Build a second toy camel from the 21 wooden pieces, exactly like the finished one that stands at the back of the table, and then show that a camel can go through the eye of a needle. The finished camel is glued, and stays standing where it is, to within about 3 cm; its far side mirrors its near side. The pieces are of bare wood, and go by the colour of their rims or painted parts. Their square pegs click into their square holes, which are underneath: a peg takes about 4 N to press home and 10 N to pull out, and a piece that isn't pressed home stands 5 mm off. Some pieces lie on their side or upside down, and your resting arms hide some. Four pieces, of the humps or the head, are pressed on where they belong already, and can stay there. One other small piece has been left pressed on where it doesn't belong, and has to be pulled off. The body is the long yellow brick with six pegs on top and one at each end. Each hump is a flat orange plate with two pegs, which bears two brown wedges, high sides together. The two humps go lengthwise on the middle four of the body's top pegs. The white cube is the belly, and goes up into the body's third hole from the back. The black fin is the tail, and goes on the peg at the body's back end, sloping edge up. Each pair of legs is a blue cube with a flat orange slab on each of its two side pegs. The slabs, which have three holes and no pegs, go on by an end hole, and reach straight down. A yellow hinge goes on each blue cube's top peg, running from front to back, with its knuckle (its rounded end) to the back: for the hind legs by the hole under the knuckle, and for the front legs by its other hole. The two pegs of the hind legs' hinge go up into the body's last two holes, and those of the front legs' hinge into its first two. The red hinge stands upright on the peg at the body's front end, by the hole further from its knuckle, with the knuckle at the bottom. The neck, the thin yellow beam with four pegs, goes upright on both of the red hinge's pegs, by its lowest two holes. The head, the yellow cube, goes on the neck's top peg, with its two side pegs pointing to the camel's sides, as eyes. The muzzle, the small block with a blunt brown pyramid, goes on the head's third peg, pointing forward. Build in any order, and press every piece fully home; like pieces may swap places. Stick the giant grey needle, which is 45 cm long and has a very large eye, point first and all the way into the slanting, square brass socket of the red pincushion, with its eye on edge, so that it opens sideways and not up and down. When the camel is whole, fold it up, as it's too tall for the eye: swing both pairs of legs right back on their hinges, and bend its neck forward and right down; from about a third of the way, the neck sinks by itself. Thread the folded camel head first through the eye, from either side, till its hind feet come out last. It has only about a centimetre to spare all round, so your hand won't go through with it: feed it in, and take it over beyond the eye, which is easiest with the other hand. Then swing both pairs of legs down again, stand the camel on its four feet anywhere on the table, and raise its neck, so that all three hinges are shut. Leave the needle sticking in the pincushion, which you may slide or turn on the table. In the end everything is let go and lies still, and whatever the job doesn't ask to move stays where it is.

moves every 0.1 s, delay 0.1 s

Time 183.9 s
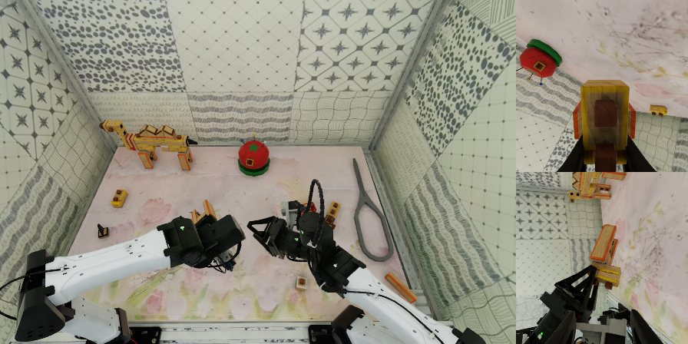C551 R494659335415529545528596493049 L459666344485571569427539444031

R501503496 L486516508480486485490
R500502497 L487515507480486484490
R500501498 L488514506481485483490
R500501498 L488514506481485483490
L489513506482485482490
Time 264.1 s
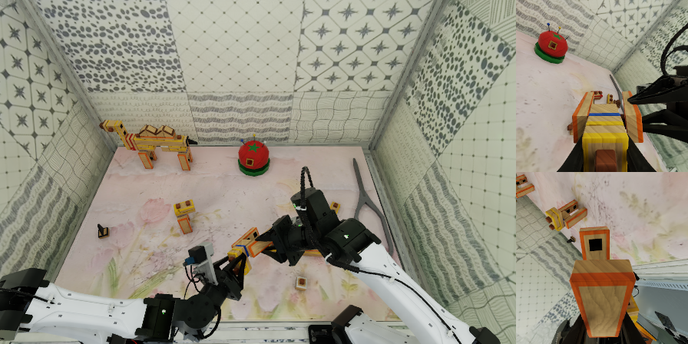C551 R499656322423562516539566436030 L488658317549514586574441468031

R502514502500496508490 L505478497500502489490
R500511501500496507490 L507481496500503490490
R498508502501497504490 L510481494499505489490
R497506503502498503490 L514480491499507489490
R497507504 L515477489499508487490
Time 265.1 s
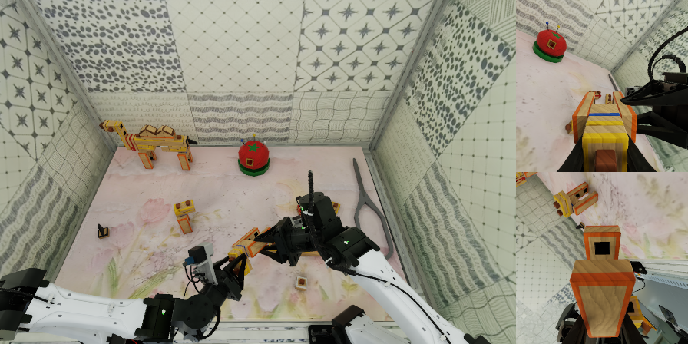C551 R498657323415551513534572440030 L488657317549514586573439468031

R501513506499502496490 L522466484498513483490
R501512506500502497490 L522466484498513483490
R501513506500502497490 L522466484499513483490
R501513506499502497490 L522467484499513483490
R501513506499502496490 L522467484498513483490
R502513506499502496490 L522467484499513483490
R502512506499502496490 L522466484499513483490
R502512506499502497490 L522467484498513483490
R502512506499502497490 L522467484498513483490
R502509505500501498490 L518471487499510486490
R501506504 L513476489500508489490
R500505503500500499490 L510480491500507491490
R500504503 L508483492500506493490
R501505503500501499520 L508484492500506493490
R501506503499501498520 L509484492500506493490
R506503502499501498518 L509484492500506493490
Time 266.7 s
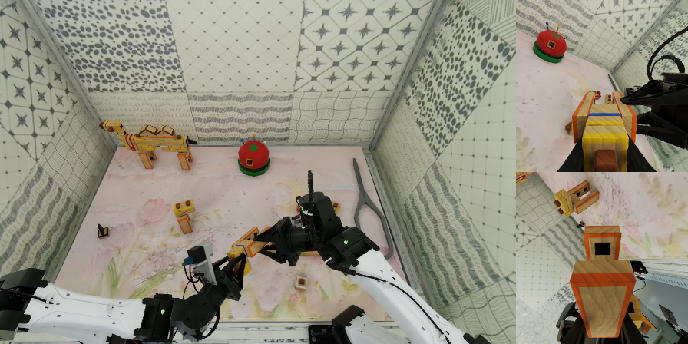C551 R498657323415551514534572440049 L488656316552513585571438466031

R510499501 L506487495500503495490
R517494498 L505489497501502496490
R522487496 L505489497501502496490
R524482495501497501500 L503492501501502499490
R523482493502495502500 L502496504501501503490
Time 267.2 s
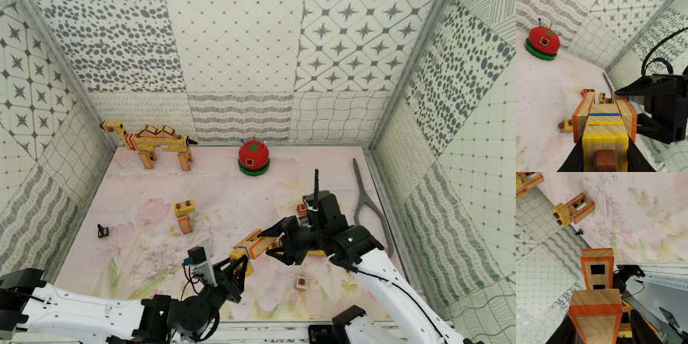C551 R504656325417554516533570437049 L489655315553512584569437465031

R520487492501495502500 L500500507501501507490
R516492491500494502500 L499502510502502512490
R511495492498496501500 L498503515502502516490
R507497495497498500500 L499503516502503518490
R507500498495501498500 L499504518501504521490
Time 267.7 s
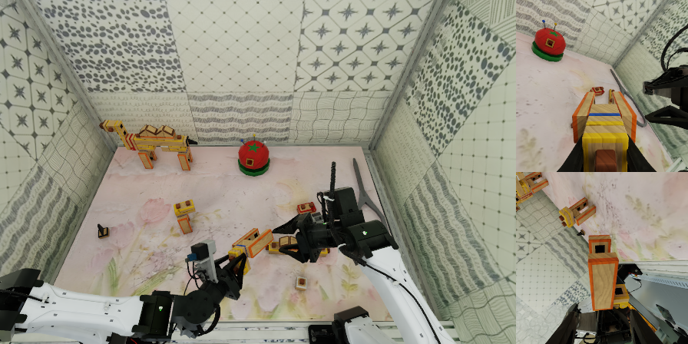C551 R511655324417554515534569436049 L487659319551519584578449465031

R510503501494503497500 L499507518501505524490
R514506505492507494500 L499507518500507526490
R518510507491509492500 L500506517499509526490
R521514509489511490505 L501506516498510526490
R524516510487513489505 L502507516497511526490
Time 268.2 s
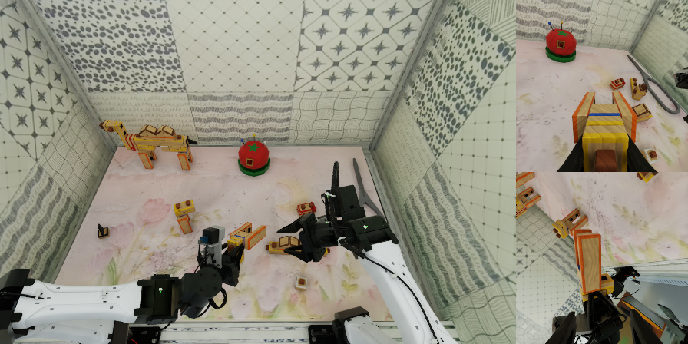C551 R515658326423561516533561427051 L485662327546535581588474461031

R525519510485515488505 L502510516495511526490
R526519510484516487500 L502513516494512526490
R527520510484516487500 L501514515492512526490
R527520510484517486500 L501514515491513525490
R528521510483517486500 L501514516489513524490
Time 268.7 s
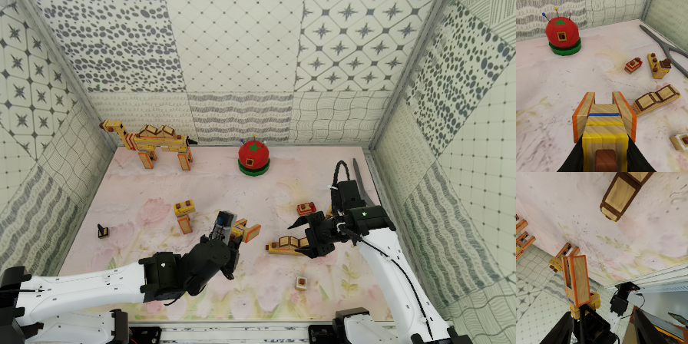C551 R524667331437575517526542413056 L484666335540554573588497453031

R528521510483517486500 L500514516488513523490
R530521510483518486500 L499515516486514522490
R530522509483517486500 L498516515485515521490
R529522509484517486500 L498517515484515520490
R529522509484517485500 L497518514482515519490
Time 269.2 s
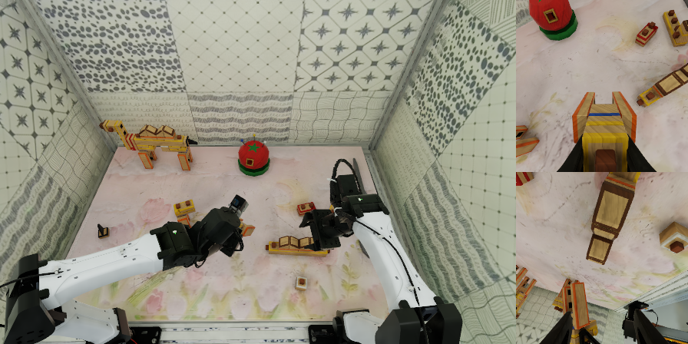C551 R533676337453587513514522403056 L482670344531575558581511442031

R527522507485516486500 L497518513480515516490
R527521507486515487500 L496518512479515514490
R525521505487514488500 L496518510479514512490
R523520506488513489500 L497518508479514510490
R516521504491510491500 L497518506480512507490
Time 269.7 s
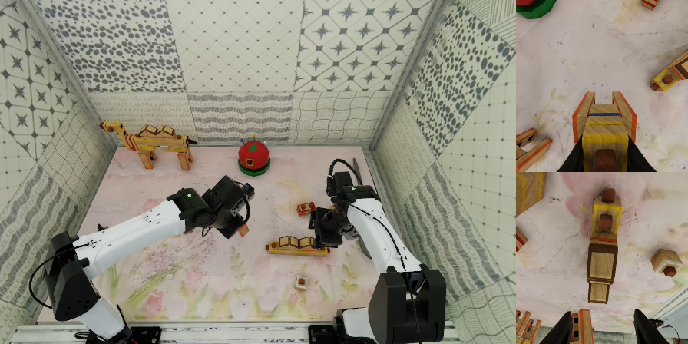C551 R540685340468595505500505400056 L481676352523591536571510430031

R511520502494507494500 L497517504482511505490
R508516500496505496500 L497513500486508504490
R505515495496503498500 L500513498489507502490
R504514494495502498500 L501513497492505501490
R503513493495502499500 L501513499494504500490
